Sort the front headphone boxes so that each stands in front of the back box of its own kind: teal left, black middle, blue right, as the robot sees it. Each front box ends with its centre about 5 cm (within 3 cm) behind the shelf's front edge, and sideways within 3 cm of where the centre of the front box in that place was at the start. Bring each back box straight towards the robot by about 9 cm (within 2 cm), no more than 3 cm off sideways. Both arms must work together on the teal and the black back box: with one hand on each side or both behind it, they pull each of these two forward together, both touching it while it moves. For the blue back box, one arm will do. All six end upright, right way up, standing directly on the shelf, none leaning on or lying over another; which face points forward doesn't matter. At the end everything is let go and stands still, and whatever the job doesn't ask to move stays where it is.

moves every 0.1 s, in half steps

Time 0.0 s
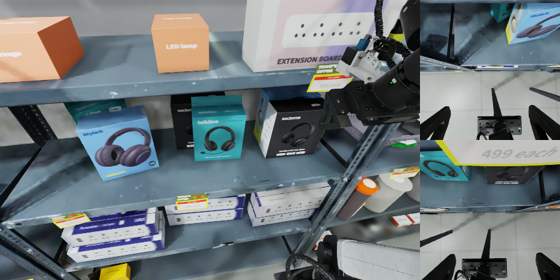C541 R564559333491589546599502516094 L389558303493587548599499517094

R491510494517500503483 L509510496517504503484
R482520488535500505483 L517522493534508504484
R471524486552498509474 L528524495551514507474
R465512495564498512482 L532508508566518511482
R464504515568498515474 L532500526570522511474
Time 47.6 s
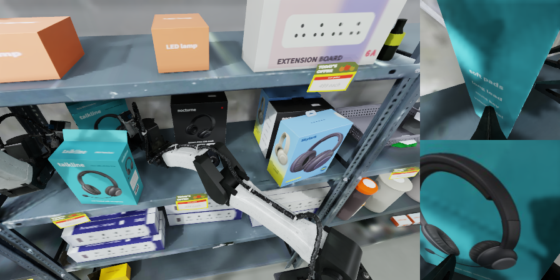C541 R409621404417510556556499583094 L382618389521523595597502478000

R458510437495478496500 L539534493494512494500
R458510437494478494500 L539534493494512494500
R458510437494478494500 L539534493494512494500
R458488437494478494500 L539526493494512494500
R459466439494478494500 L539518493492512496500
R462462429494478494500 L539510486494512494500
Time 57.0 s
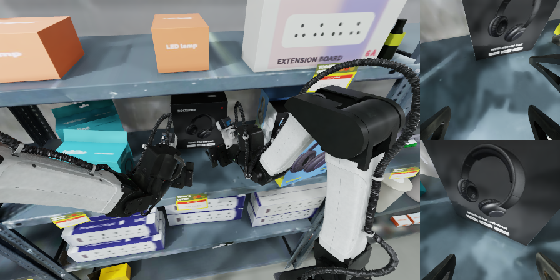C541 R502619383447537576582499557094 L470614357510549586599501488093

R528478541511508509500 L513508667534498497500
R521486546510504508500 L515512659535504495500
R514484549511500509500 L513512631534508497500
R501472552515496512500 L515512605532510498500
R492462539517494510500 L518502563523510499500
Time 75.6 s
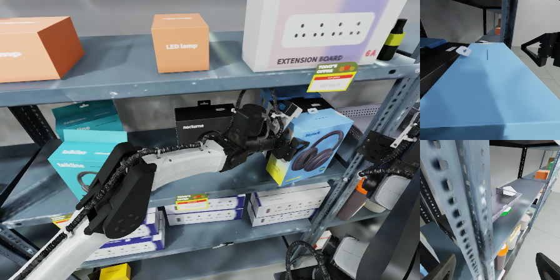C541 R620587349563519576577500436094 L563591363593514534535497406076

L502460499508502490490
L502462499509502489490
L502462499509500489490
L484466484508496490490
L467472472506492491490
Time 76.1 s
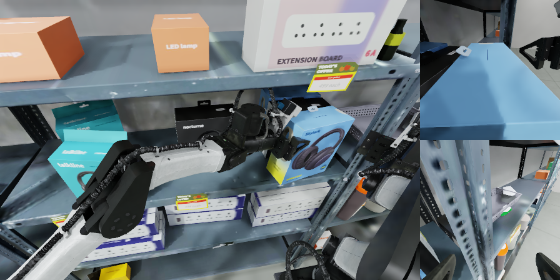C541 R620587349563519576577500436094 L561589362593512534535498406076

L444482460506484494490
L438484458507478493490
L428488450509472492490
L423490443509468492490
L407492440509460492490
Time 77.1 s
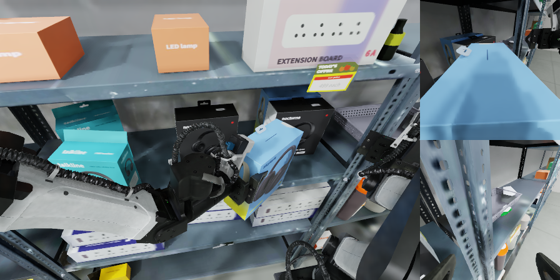C541 R620587349563519576577500436094 L522589333572511568569501427076

L355506463506428494490
L351512468505426497490
L345516474502422499490
L339522476500420500490
L334526486499420503490
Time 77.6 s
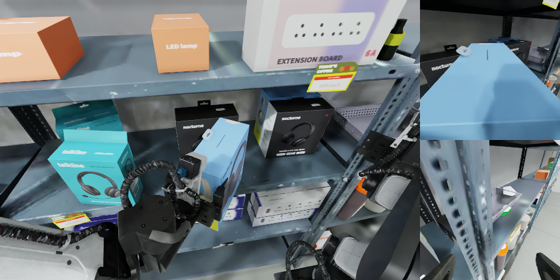C541 R620587349563519576577500436094 L495585323541505591591499459076

L331532493497418507490
L341538511497424509490
L352542520495430513490
L376548535492444517490
L392552551490452521490
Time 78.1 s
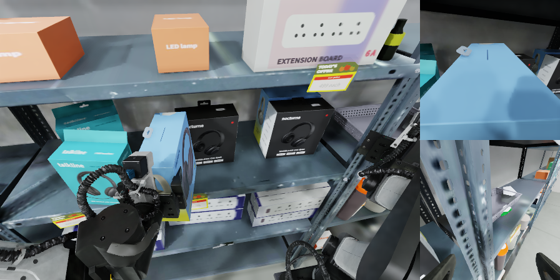C541 R620587349563519576577500436094 L469582326504501600600491496076

L417554563490466524490
L440558569488478525490
L466560554488490525490
L492566542486498526490
L513570523483506528490
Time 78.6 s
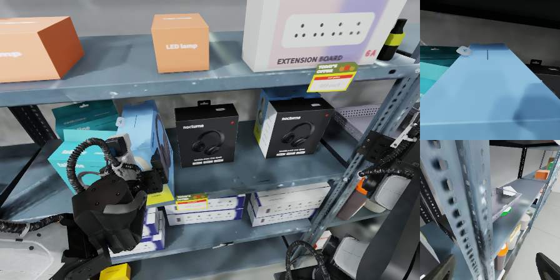C541 R620587349563519576577500436094 L456582336488500599599488512076

L520572515481508529490
L518566512483506528490
L512566511483502528490
L512572511483502528490
L511576512483502528490
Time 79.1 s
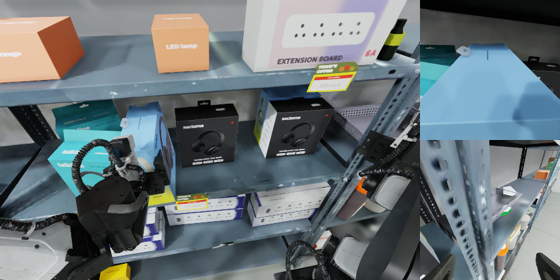C541 R620587349563519576577500436094 L458584336490501599599490510076

L509588511485502527490
L507592507487500523490
L505592504487500521490
L500586500487500521490
L497566499491500518490
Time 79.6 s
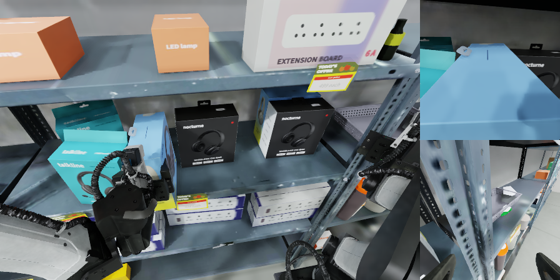C541 R620587349563519576577500436094 L459591337490503599599494510076

L497554499491500516490
L497552499491500518519
L497554499487500521519
L497558499487500523513
L494568499483500528500
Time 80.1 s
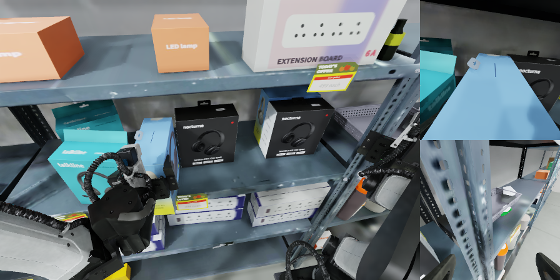C541 R620587349563519576577500436094 L459590337491500600599488509094

L494570499481498529500
L492562498482498527500
L493532483486498522500
L498504468490498517500
L499490448493498512500
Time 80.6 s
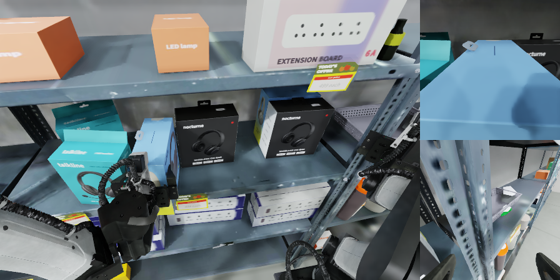C541 R620587349563519576577500436094 L460596336492505600600500508094

L500478435496498505500
L497480427
L494486427498492501500
L492490428498490501500
L489490430498490501500
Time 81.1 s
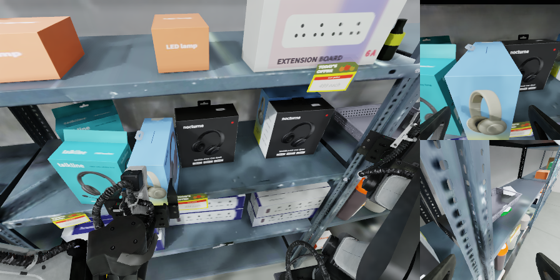C541 R620587349563519576577500436094 L463592322495506600600501505094

L482492452500490500500
L479494473500490500500
L479498490501490502500
L483498492501492502500
L486496493502494499500
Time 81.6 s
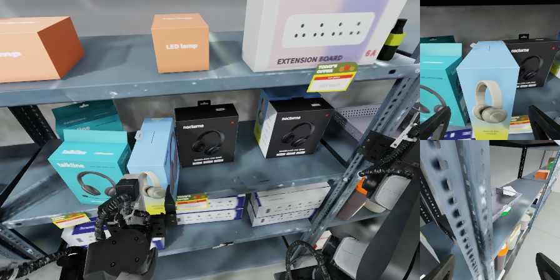C541 R620587349563519576577500436094 L462592318493506600600502507094

L488494493502494499500
L492494496
L495496496
L498498497
hold
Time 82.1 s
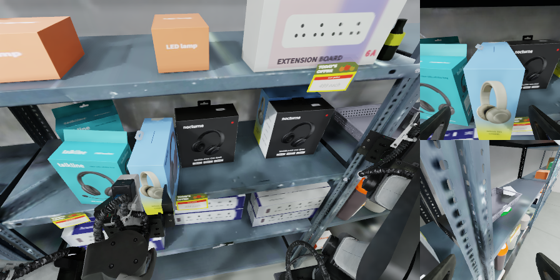C541 R620587349563519576577500436094 L460591317490505599599502510094

hold
hold
hold
R487504506502496499500 L532502493500502500500
R475508512503492498500 L562502485500504500500
R456510520508488494500 L608502485500508500500
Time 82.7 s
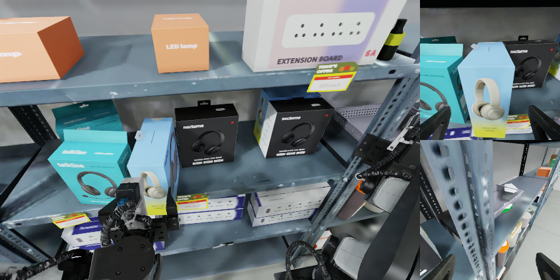C541 R618589349562521576578500437094 L463591316491505600600501508094

R445502530512484489500 L637504492497510499500
R444492531517484486500 L645510511494512502500
R447484529520486487500 L643514527492516503500
R447480529522486485500 L647522550486522504500
R444476531523484487500 L658528570483530507500
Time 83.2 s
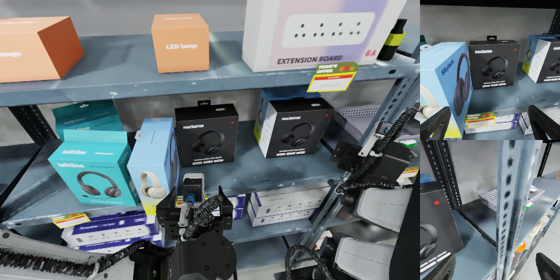C541 R604597355549518585587499450094 L493590318501508600600499499094

R444478535522482490500 L663528595478536507500
R445476537522482490500 L663534610477540508500
R449476542520480491500 L660542616477548513500
R451476545520480494500 L660550619477554516500
R458476555518476495500 L656556621481560518500
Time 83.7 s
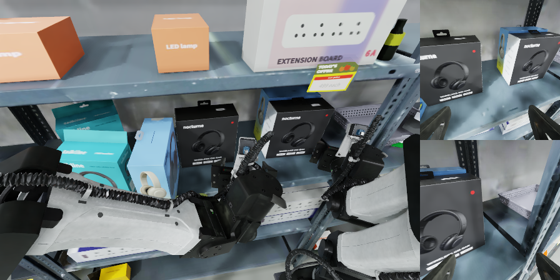C541 R592602363536517592593499464094 L521592341520519596598497480094

R459480564517472496500 L656560624482564517500
R465480574517466496500 L642566619488568515500
R469474586519458497500 L630570610492568513500
R475470582521456495500 L604570587496564512500
R483474572520456494500 L586564567498558508500
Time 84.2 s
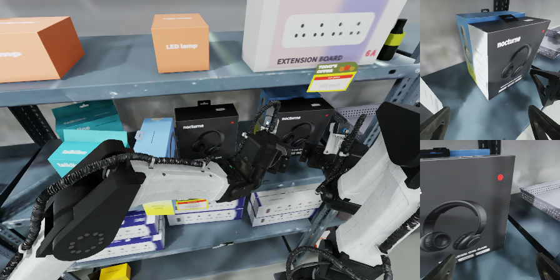C541 R587609374517520596598502482094 L542600365546527585588499452094

R489468548520468494500 L560548532500544507500
R488462532519476492500 L546530510502532503500
R487458521518484490500 L532518500503522501500
R493460519516490492500 L527510504504516499500
R500464517514494493500 L522510504503512498500
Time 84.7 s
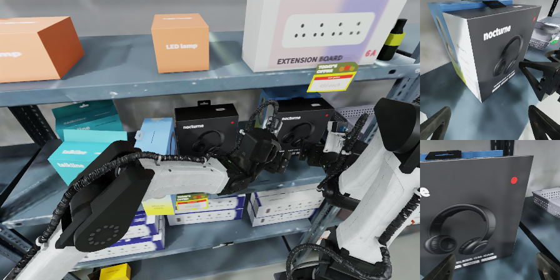C541 R586609377507517598600503492094 L546604367555529578581500442094

R501466516514494493500 L521510505505510497500
R502472513512496492500 L515512504503508498500
R503484508507498496500 L511508505503504498500
R502494503 L506494506505502497500
L503480508506500494500
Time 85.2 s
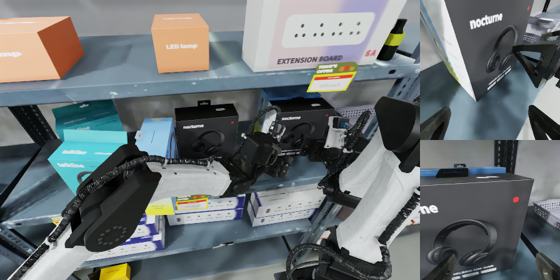C541 R586604379505511599600500494094 L549608367558530575579502438094

L500478507506498494500
L497482507504498495500
L496490505
L496494505
L497496502
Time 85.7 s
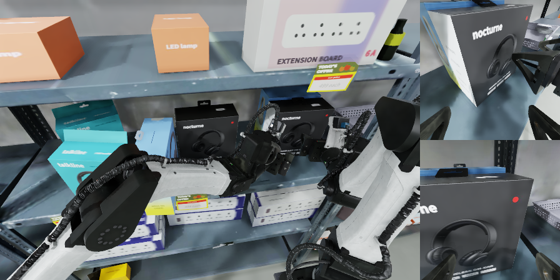C541 R586605379506511599600500494094 L549606367559527576579501438094

hold
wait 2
R493498486501502502500 L504500514
R485494474503504501500 L511502527503498498500
R486496483503500501500 L516514538503500498500
R488498493504498499500 L511546538501502502500
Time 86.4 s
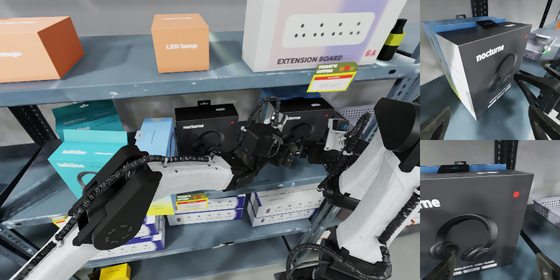C541 R585605378506511599600500494094 L551600372560520578579499439094

R502506521504484499500 L510576539499512506500
R512524540501472502500 L511584538501520504500
R521538549500460500500 L514576532503526501500
R520536544502450499500 L514564524503528498500
R499540534503442498500 L515550512505528497500
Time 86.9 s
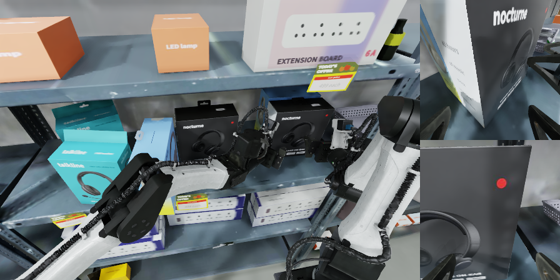C541 R593611387491510599600501509094 L551614381566521573574500433094

R483542528503438501500 L518540502507526496500
R466546518501440502500 L518534498506524494500
R463546510499444503500 L517534496506522494500
R459540503499456503500 L518532495504518495500
R458538499498466504500 L521530495503514498500
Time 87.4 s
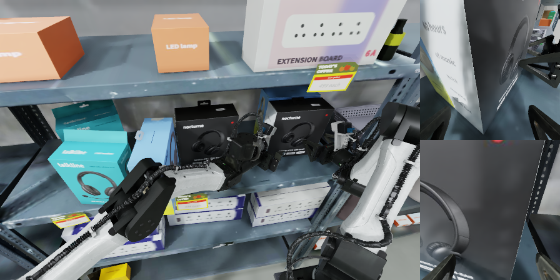C541 R593617392464507593593499537094 L553618383573516566567500426094

R449530493495478503500 L533524492502510499500
R444516492497486502500 L542520487500508500500
R441506491498490501500 L541528472496508505500
R437510489497492502500 L540546459491506511500
R456510489495496503500 L533558456488506515500
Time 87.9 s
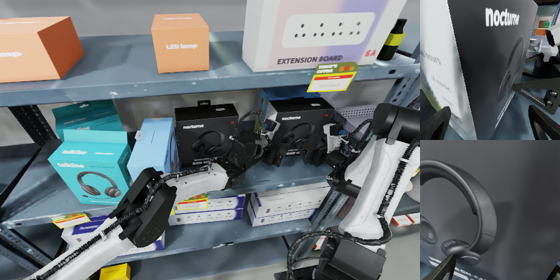C541 R586620391457507590590499543094 L556613385574508566567500425094

R467510491495498503500 L529558461489506512500
R469510490495496503500 L528558459489508512500
R469510490493494504500 L526558461489508512500
R469510490493494504500 L526558461489508512500
R470510491493494504500 L526558461489508512500
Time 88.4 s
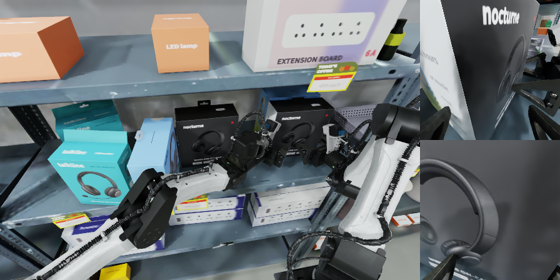C541 R586620391458506591591498542094 L557614384573509567568500426094

R470508491493494504500 L526556463491508511500
R471508493493492504500 L524554464491510511500
R474508493493490504500 L524550467489512509500
R474506493494490506500 L522546468491512508500
R474506493494490506500 L520544469491512508500
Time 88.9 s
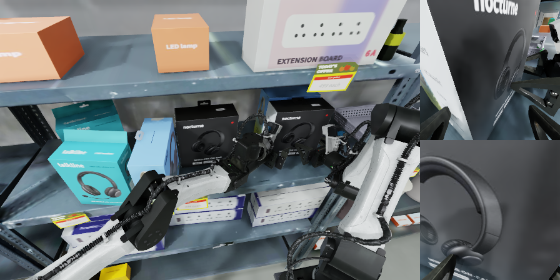C541 R586620391460507591591498541094 L557615384572510568569501427094

R476506492494490506500 L520542469491512508500
R476506492493490504500 L519540471491512508500
R476506492493490504500 L519538471493512507500
R476508492494490506500 L520538472492512506500
R477506494494490506500 L520538472492512506500
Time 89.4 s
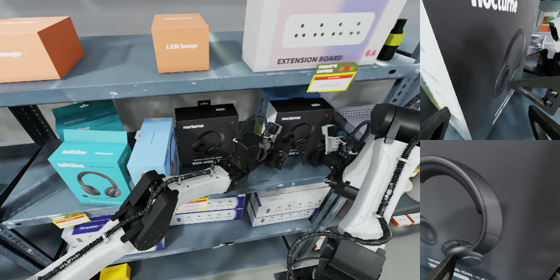C541 R586620391460507591592498540094 L557616383572511568568501427094

R477506494494488506500 L520536472492512506500
R477506494494488506500 L518538473492512506500
R477506494494490506500 L520536472492512506500
R475496488493488504500 L520538469492506506500
R473486482492488503500 L523536466492500506500
R469488468489486502500 L526536456492490506500
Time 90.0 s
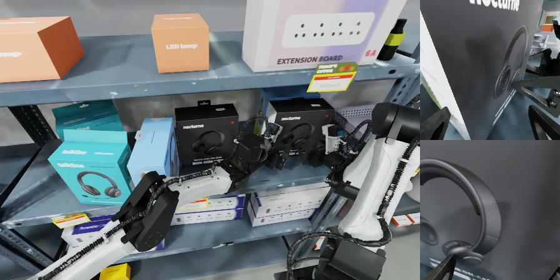C541 R585620390460508591592500540094 L557616383571511570570501429094

R466492460489484498500 L529536447492482506500
R466494453492482496500 L532534440491480504500
R464496450491480494500 L535532433492482503500
R466496446494478494500 L534528429491484501500
R466498443495476496500 L535526426493486500500
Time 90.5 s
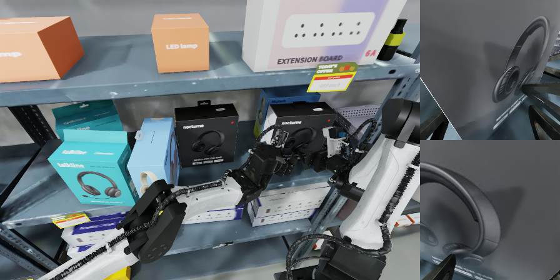C541 R584620383462517591592501538094 L558618378553513584584503446094

R470498441496476498500 L535522426492490498500
R471498440498474501500 L535518426493492497500
R473498439499474503500 L535516426495494496500
R476500439502474503500 L533514427495494496500
R478500438502474506500 L530512429497494495500
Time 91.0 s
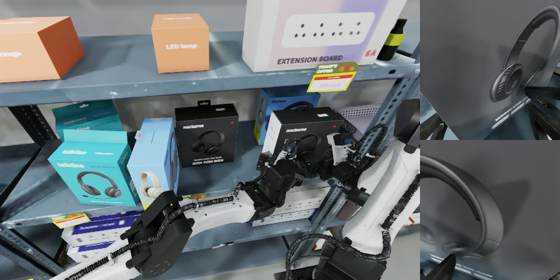C541 R585621374460520590591499541094 L559619369540514591591504459094

R478500438502474506500 L529508432497496495500
R478498435500476507500 L526506434497496495500
R478498435501478509500 L524502438497496495500
R475498449501480509500 L520500455497500492500
R474498465502480511500 L517498472497504492500
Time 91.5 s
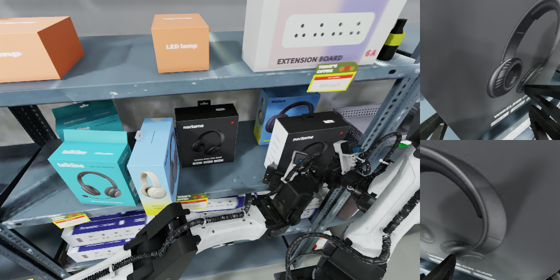C541 R586621367457520588590497544094 L561621359532515593594505467095

R473496475502482511500 L516496484497506492500
R476494478501484512500 L515494490499508491500
R476494478501484512500 L516494492499510491500
R477494480501484512500 L516494492499510491500
R477494480501484512500 L516494492497510492500
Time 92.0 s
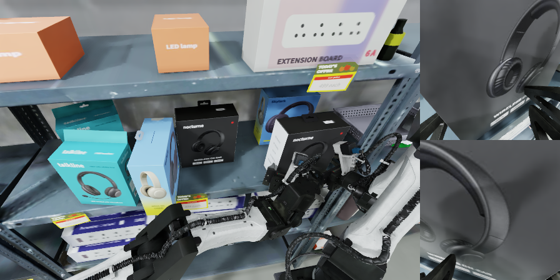C541 R586621366456521588589495545094 L561621358532515594594505467095

R476492482502484513500 L516494492497510492500
R476492482500486514500 L516494492499510491500
R476492482500486514500 L516494492499510491500
R479492483500486514500 L518470490497510492500
R481492482500486514500 L519446489497510492500
R477490480500484514500 L513442487497510492500
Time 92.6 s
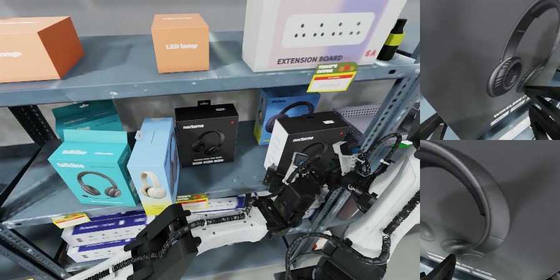C541 R586621366456521588589495545094 L561621358531516594594506468095

R472490480500484514500 L507434486497510492500
R453490476499480513500 L490432485496510491500
R436490473499478513500 L475424488497508485500
R414492469498476511500 L452416496497504481500
R401494468497476509500 L437406504497502473500
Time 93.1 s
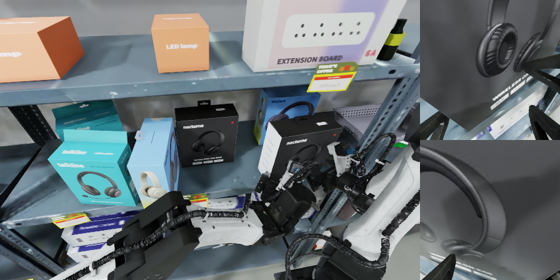C541 R578621364451522584586498551094 L553627353530527592593516465095

R388494467497474507500 L422400506500498468500
R384494467497474507500 L412394513504496463500
R381494467497472507500 L409390518508494458500
R382494464497472507500 L407386519511494456500
R386500466497474507500 L412382520513494455500
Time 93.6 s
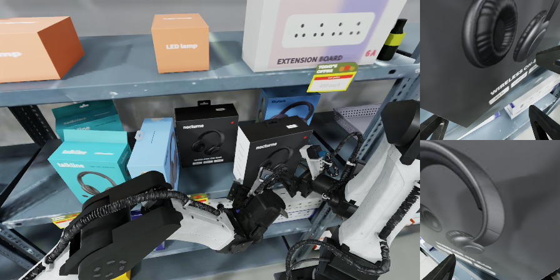C541 R556621359439524575577497564094 L530631348523533592593519470095

R390506466496476505500 L417380520516492456500
R395512469496476505500 L421378519518492454500
R397516468493478504500 L423376518521492452500
R397516465492478506500 L421376519521490452500
R396514464488480503500 L420378525524490453500
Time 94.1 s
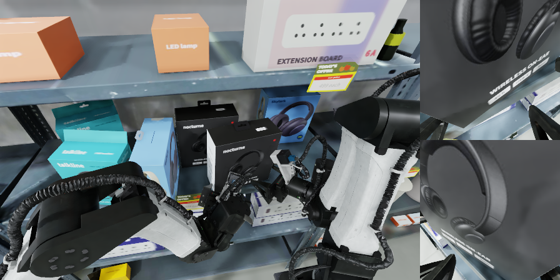C541 R535623355429525566567494574094 L508633346517533593595519476095

R408512468485482503500 L432376529524490453500
R421510471484484501500 L446376531526490453500
R444508477485488503500 L471374532526494453500
R457508483486492504500 L487374531526496453500
R474508486489492505500 L503372529526498456500
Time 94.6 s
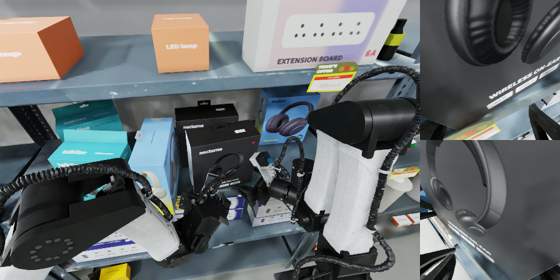C541 R522624352426528561562495578094 L495633346511531594597518482095

R484508487489494505500 L513372530524500457500
R501500490489492505500 L510376532524500457500
R513492494489492505500 L503378534524500457500
R526484499489492505500 L495382535523500458500
R538476506493494504500 L487386538522500461500
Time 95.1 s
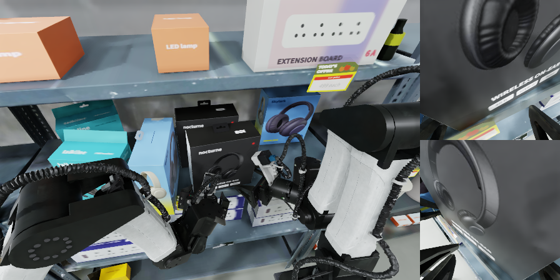C541 R524623350424530558561500580094 L495632346514529594597514481095

R537476511499494503500 L481392537521498464500
R534476518 L477400537522496468500
R526488521 L476406536520494472500
R522494522 L476412533518492476500
R522494522501506497500 L478412524516488477500
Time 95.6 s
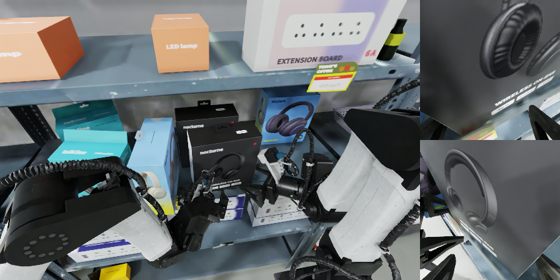C541 R526621349420529552556503583094 L495630346519527594597509478095

R528488524503508498500 L477410516517486479500
R541478521505508497500 L482406495517482479500
R550474517507508496500 L484404477517478479500
R556472511507506496500 L489406469517478479500
R554476505503504498500 L485412471514478481500
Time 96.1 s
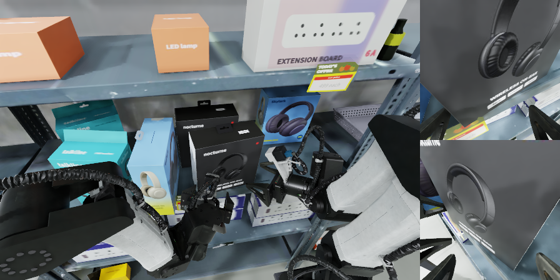C541 R531617348421528554557501582094 L499625340520523595597508478095

R551480497 L475420488512478482500
R550482493 L468424495510478483500
R549480491499504498500 L461428500509482484500
R548480489499506498500 L454432500507482486500
R534484494 L452438508507482486500
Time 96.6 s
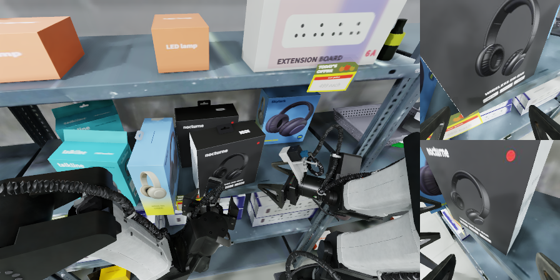C541 R538614345421528555558500582094 L500621334521522595597507477095

R524490500 L455442516507480486500
R519492507 L458446521508480487500
R522490514502506499500 L458448521508480487500
R522488519503508498500 L458446521508480487500
R523486520503508498500 L461446521508480487500
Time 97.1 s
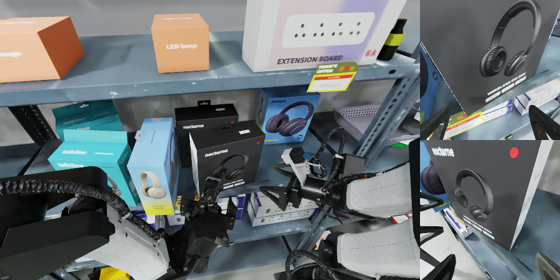C541 R539614343421529554557502582094 L499619334519521596598506479095

R518488517503506498500 L467450520508484487500
R512492511 L475464517505488489500
R505498504 L482482512503492493500
L490494507
hold
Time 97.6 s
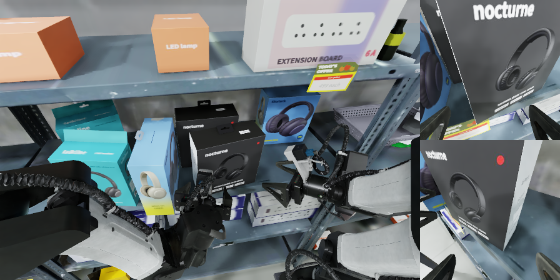C541 R540613345422529556559501581094 L495614336514518597599502485095

hold
L503498501
L503496501
L503498501
L503498501
L503498501
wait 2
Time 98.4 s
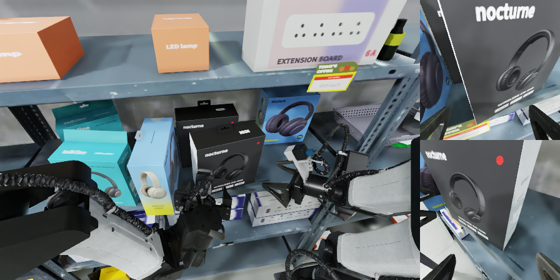C541 R540613345422529556559501581094 L495614336514518597599501486095

hold
hold
R522500522498512497500
R544500540497524495500
R570502568492538491500
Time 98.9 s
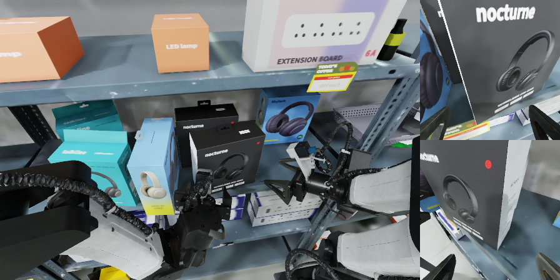C541 R544612348426529560563500578094 L495613336514518597599501486095

R588510588488550489500
R581512600486554490500
R571510602487556492500
R551508608490556492500
R535502614494558494500
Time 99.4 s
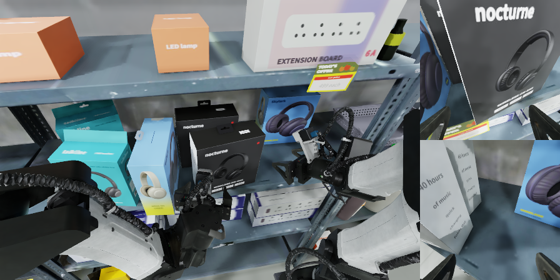C541 R555614364446539575581502558094 L495613336514518597599501485095

R523500617499560496500
R523496617503564498500
R522492608507562500500
R524488600512562499500
R526484571513548501500
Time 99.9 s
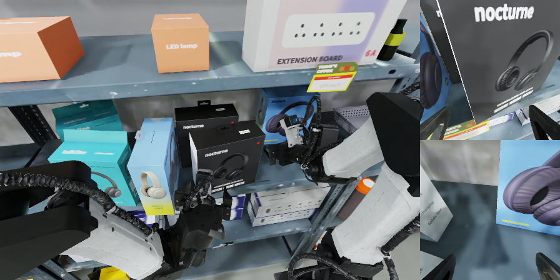C541 R553617382468543584594501535094 L495613336515518597599501485095

R527484544513536501500
R527482525511526502500
R518484519510518501500
R510488515510512501500
R507488514510510501500
